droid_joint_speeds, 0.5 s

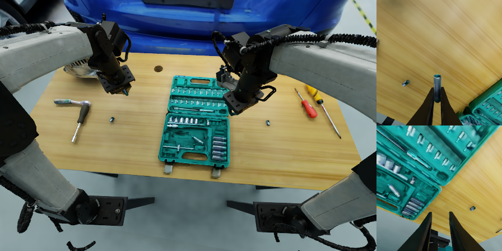R joints 27 109 90 -71 1 -6, 318 -147 107, 1 -1 -100, 56 -83 1, 32. L joints -10 115 92 -60 -8 -44, 409 261 82, 15 11 -98, 56 -83 -1, 11. Camera 56 -3 548, 42 3 -91, 3 -100 -1

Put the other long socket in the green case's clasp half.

[-0.40, -0.08, -0.16, 0.10, -0.01, 0.01, 0.66, -0.38, -0.27, -0.37, 0.16, 0.12, 0.89, 1.00]
